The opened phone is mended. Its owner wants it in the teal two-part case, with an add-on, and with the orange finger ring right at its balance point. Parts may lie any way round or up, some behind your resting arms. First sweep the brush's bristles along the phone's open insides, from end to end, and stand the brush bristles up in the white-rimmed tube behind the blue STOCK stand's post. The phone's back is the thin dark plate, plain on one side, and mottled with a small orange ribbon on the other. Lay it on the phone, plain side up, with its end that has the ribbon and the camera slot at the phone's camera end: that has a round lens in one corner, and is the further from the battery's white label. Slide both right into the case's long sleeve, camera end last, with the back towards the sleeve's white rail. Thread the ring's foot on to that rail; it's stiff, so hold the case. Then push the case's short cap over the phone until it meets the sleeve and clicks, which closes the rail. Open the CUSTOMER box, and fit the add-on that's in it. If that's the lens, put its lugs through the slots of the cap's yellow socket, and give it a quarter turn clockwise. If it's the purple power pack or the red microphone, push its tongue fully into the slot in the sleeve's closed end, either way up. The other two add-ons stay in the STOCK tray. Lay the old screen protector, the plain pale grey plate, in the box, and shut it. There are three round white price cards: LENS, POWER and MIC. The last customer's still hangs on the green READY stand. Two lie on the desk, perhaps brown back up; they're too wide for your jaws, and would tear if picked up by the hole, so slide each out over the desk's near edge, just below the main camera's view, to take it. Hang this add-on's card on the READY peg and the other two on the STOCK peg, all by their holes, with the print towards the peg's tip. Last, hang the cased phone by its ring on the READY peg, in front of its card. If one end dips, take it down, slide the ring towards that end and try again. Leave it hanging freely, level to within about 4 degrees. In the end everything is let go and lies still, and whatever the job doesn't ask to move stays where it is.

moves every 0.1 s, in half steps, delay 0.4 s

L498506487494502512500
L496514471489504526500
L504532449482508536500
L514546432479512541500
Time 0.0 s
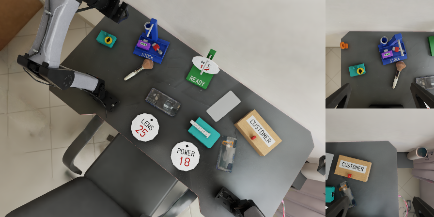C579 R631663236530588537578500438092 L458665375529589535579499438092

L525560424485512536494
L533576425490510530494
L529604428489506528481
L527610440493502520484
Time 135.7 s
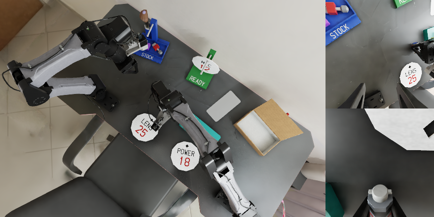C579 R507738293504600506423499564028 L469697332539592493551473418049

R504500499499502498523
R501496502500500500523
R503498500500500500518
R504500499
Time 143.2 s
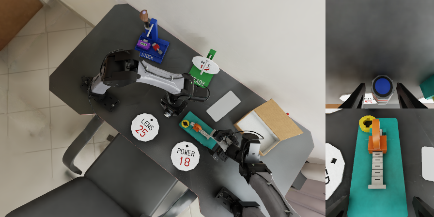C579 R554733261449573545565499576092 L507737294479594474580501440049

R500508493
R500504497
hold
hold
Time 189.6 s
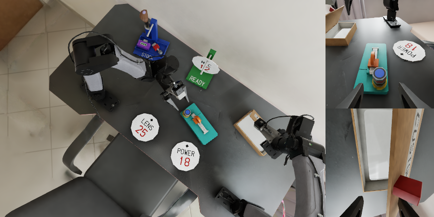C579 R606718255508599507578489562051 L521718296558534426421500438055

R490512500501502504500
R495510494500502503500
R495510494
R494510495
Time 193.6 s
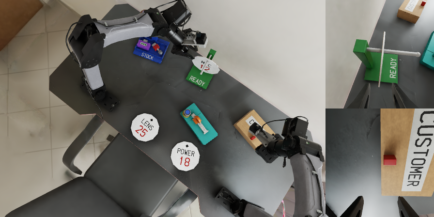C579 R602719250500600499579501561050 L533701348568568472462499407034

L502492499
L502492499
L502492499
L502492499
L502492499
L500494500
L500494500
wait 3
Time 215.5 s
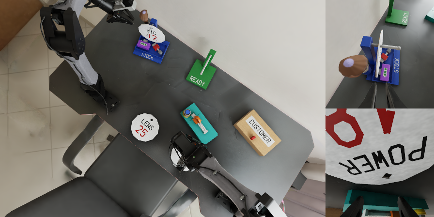C579 R532735258515593533414496550050 L467697384572568484477501403015

R506526495494502495500
R506528495494502495500
R506522495495500496500
R503512498
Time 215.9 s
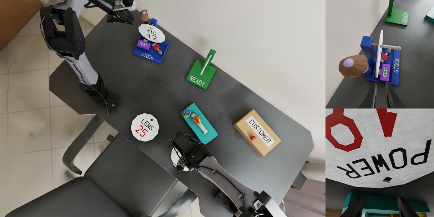C579 R532736258515594532414497550050 L467697384572568484477501403015

R503504500
hold
hold
R495496476
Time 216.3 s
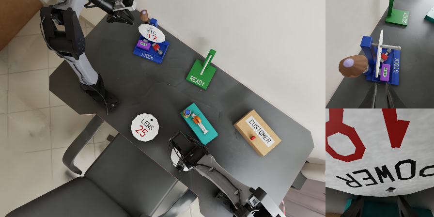C579 R532739257517594530413500550050 L467697384572568484477501403015

R488488451
R486488435
R485488424
R486486425494502502500
R489490426494504502500
R489490426494504502500
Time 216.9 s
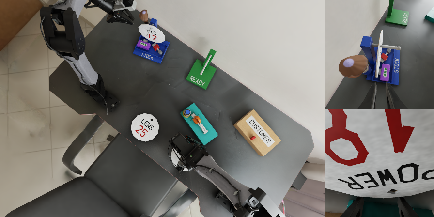C579 R532739255518593532413500550050 L467697384572568484477501403015

R491490424494504502500
R493490428492504503500
R495494434492506503500
R499494443491506502500
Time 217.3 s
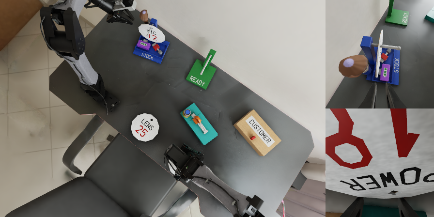C579 R529739247518593533413500549050 L467697384572568484477501403015

R499498448491504502500
R500498450491504502500
R500500450491502502500
R500500450488502501500
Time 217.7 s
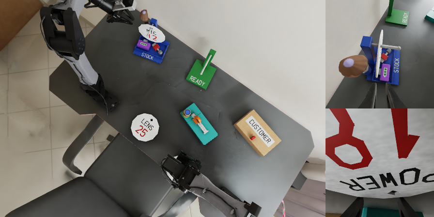C579 R526739240518592534413499549050 L467697384572568484477501403015

R502498453488502501500
R502502463487502502500
R503506470487502502500
R503506470487502502500
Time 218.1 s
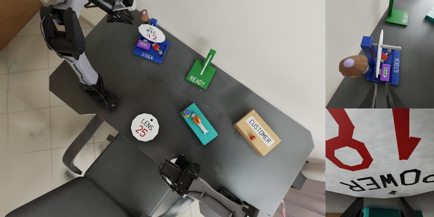C579 R525739238518592535413498550050 L467697384572567484477501403015

R503506470487502502500
R503506470487502502500
R503504470487502502500
R500500500500500500500
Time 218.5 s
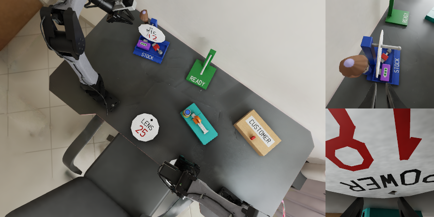C579 R525739237518592535414498550050 L467697384572567484477502403015

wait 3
R498500497
R498500497
R498500497
R498500497
R498500497
R498500497
R498500497
R498500497
R498500497 L486492465514522519500
R498500497 L469484433531544537500
R496500495 L461482399542562546507
R496500495 L457486377546570548507
R498500497 L462494373555568543508
L464498377562566539505
L473496378566560531506
R498500497 L479492383566552525500
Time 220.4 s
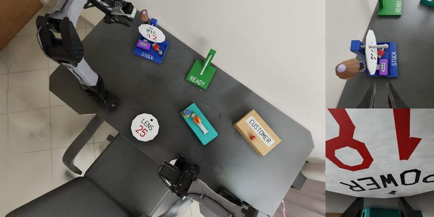C579 R525739237518592535414498550050 L465692377562577487461517409020

R498500497 L486496392562542516506
R498500497 L493498408557532509500
R498500497 L497502432548518504500
R496500495 L502502453540506500500
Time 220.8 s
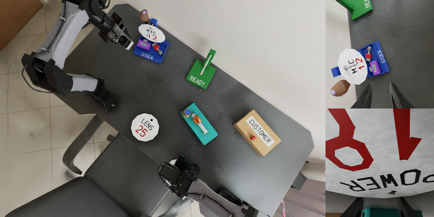C579 R525739237518592535414498550050 L463687351549587498429539441030

R498500497 L506498475533496498500
R498500497 L513498488526488495500
L515494496526484491500
R498500497 L518492497523482488500
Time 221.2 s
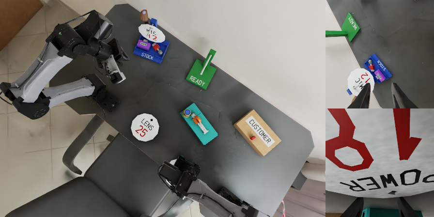C579 R525739237518592535414498550050 L462686332551586507419551471033

R498500497 L514492499524482489505
R498500497 L510496500524480489505
R498500497 L515496496526482488500
R498500497 L518498494529482488500
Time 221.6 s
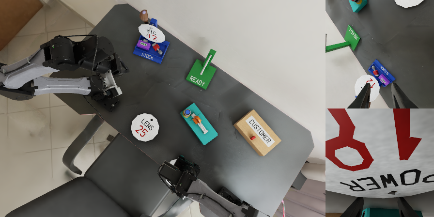C579 R525739237518592535414498550050 L462687322554584509418554484033

R498500497 L523496488530482483500
R496500495 L527494480529484478500
R496500495 L535492456527488470505
R498500497 L539486438525492461505
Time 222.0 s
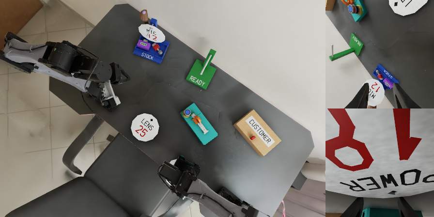C579 R525739237518592535414498550050 L463687314557582509419558493038

L547488402520496450506
L553490375514498442500
R498500497 L557494359505500436505
R498500497 L558494348497504432500
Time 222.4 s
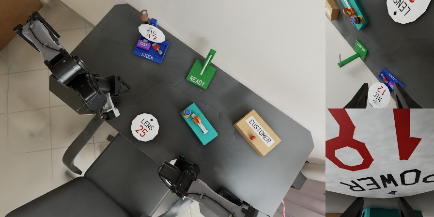C579 R525739237518592535414498550050 L464688304561578512421561504041

R495494506 L557496349494508432500
R492490516500500503500 L553496347491512432500
R501468514498498501500 L552502356491512434500
R510446513497498500500 L546506362490512437500
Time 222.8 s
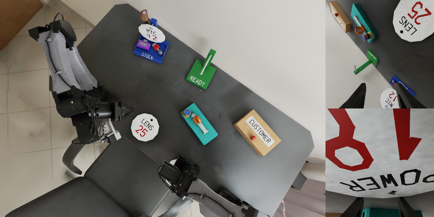C579 R525739237518592535414498550050 L469694281574565516433572518049

R503424510500498500500 L543504377489510443500
R493404510504496505500 L537502389489508448500
R489426508504496505500 L535500406489506453500
R498460504 L531500419491504454500
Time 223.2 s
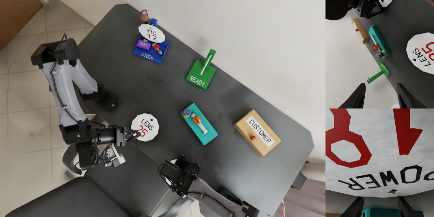C579 R527738238519592533414499552050 L475700261587549509451584521049

R504480499 L531502432491500459500
R504484499 L531502442490496460500
R504484499 L530502447489496463500
R504484499 L528502454489494466500
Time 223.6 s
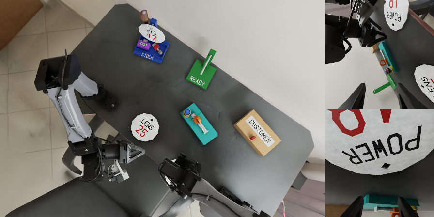C579 R525731239517592535414497552050 L479704248592538502462590520049

R526478485494520505500 L527504460488494467500
R550474470490542513500 L527504462487492470500
R571454471494570525500 L526508455484494472500
R582440473500588533500 L526506448479496476500
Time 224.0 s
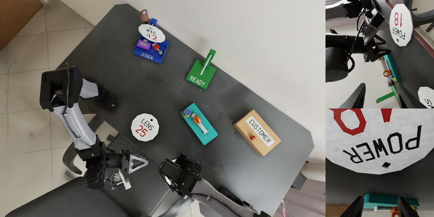C579 R525730239517592535414497552050 L482710236596528494474595519049

R588434477503598538500 L526508445476496475500
R589436478505602539500 L528508441474498475500
R589444478503600538500 L530514437472500476500
R586448481503598538500 L530520437470500477500
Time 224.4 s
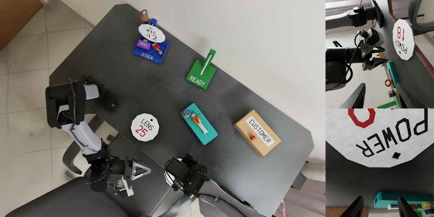C579 R533725237517594528431491572050 L485715229597520490482597517049

R572460483504588535500 L530530440470500477500
R561468484504580532500 L529540443472502479500
R542478486503568528500 L527544452474500482500
R532482489504558525500 L525544461476500485500
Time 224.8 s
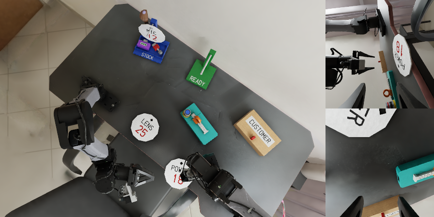C579 R546716237512596526472478593050 L489721221598513486489599513049

R526482495505552524500 L524542469479498488500
R527482500508548521500 L522548476484496492500
R518478504510532513500 L516542491491494494500
R508478507510518507500 L508532504495492496500
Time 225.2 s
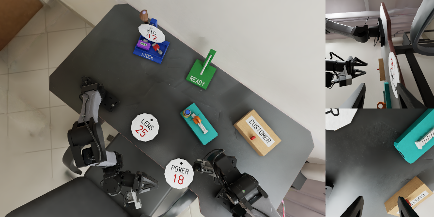C579 R557711237508596525518474595050 L493731211598504481497600506049

R500482507508508504500 L503518510496492498500
R500482507508504504500 L503512510493492498500
R498482507508504504500 L503512510493492498500
R498482507508504504500 L503512510493492498500
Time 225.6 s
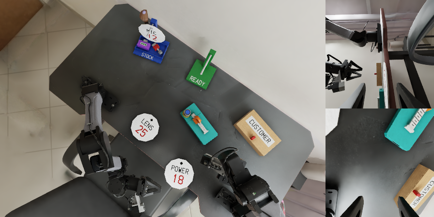C579 R560710237507596527536473589050 L496736207598502480499600503049

R498482507508504504500 L503512510493492498500
R498482507508504504500 L503512510493492498500
R498484507508502504500 L503510510495492496500
R498486507507502502500 L501508512496492498500
R498488507 L503502510497494500500
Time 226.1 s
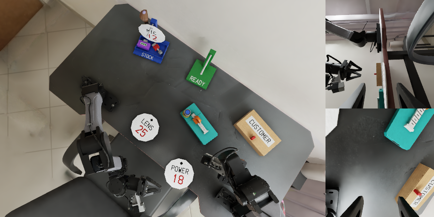C579 R560709237507596527537473589050 L496736207598502480499600503049

R498492507 L500496507
R501496504 L501498504
hold
hold
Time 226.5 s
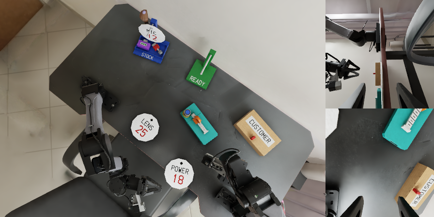C579 R560708237506596529538471588050 L496738207598501480500600502049

hold
hold
L514504509501502502500
L527510520504506502500
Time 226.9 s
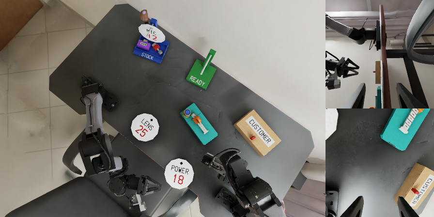C579 R560707237505595530539471588050 L496738208598501482500600501049

L540510527504506502500
L542510526504508502500
L534506515503508500492
L525506506502510499492
L520504500500510500484
L520506497502510499488
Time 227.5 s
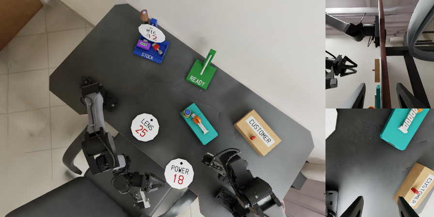C579 R560707237506595530539470587050 L502739212599501485499600502049

L514506492502510499494
L508502487502510499500
L500504483502510499500
L497504482502510499500
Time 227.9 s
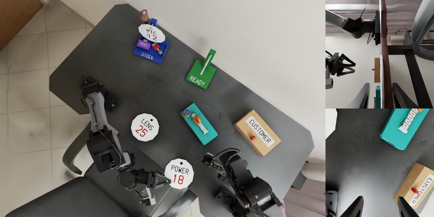C579 R560707237506595530539470587050 L507739215599501486499600500033

L496506485503508500500
L495508486503508500500
L495508486503508500500
L495508486503508500500
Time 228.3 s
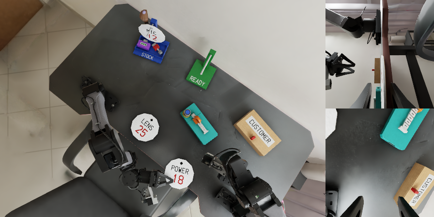C579 R560707237506595530539470587050 L509738215599500485500600499030

L496508488503508500500
L496506491503506500500
L498504494
L498500497
hold
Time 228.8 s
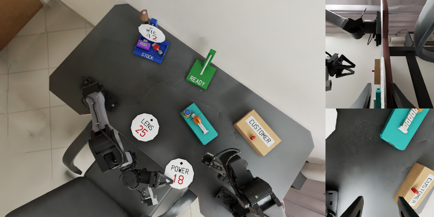C579 R560707237506595530539470587050 L509739214599500483500600499030

hold
hold
L500500500502500499470
L501500502500498500470
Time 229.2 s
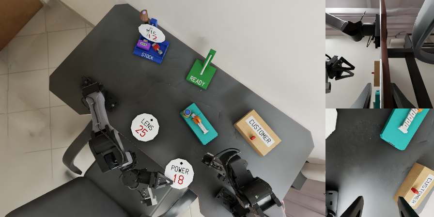C579 R560707237506595530539470587050 L509739214598500482500600500030

L500500500500500500488
hold
hold
hold
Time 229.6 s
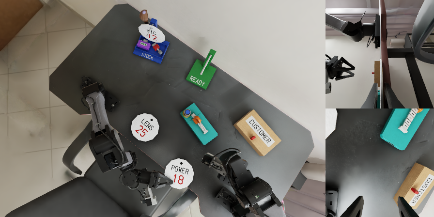C579 R560707237506595530538470587050 L509739214598500482500600501002

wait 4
L498478501503500500498
L498458501507500502498
L498440504505498504498
L498424504505498504498
L489420506501494504498
L481432512502490506498
L467450522505486514498
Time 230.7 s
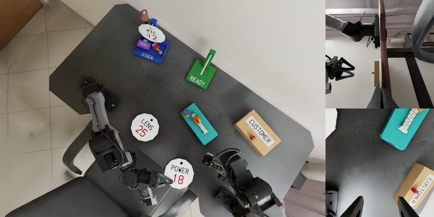C579 R560707237506595530538470587050 L509739214598501482499600502002

L457462530507482520498
L453460541504480522498
L455456547500478523498
L458460554500478523498
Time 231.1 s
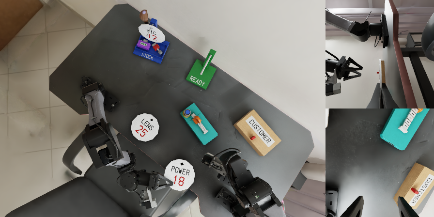C579 R560707237506595530538470587050 L508729214598502482498600502002

L459464559498478521498
L462464556496478521498
L465458554493478520498
L467458555492478519498
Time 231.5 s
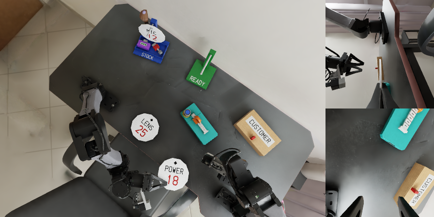C579 R560707237506595530538470587050 L501722215598513487487599499002

L468454554490478517498
L465454554488480521498
L463458553488482524498
L462456559486480525498
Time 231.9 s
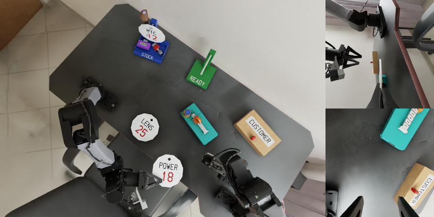C579 R560707237506595530538470587050 L496718219597523492477597494002

L458456564488478527498
L455456574486474528498
L453454583484472529498
L449452599478464534498
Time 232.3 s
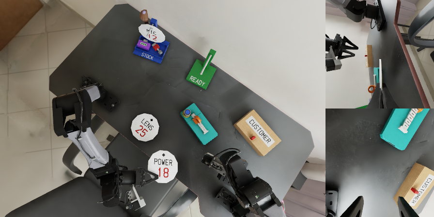C579 R560707237506595530538470587050 L492714223594533497467593484002

L448446610476458538498
L442440626465446544498
L438436644458436547498
L430446663453426551498
